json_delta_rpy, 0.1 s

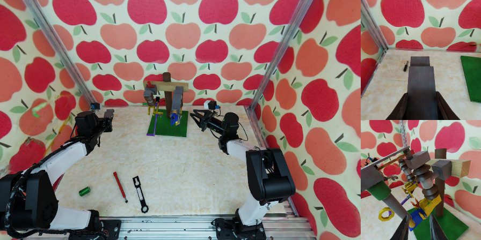R 442 -123 255, 58 81 6, 82 -57 -9, 29. L 455 334 196, 89 8 -45, 8 -100 -1, 38. Camera -59 -56 798, 65 0 -76, 0 -100 0

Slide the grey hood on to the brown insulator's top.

{"right": {"position": {"x": -0.1, "y": 1.4, "z": -3.1}, "rotation": {"roll": 0.0, "pitch": -1.4, "yaw": 1.8}}, "left": {"position": {"x": 2.3, "y": -10.8, "z": 7.7}, "rotation": {"roll": 0.0, "pitch": -0.6, "yaw": -1.0}, "grip": 0.00}}
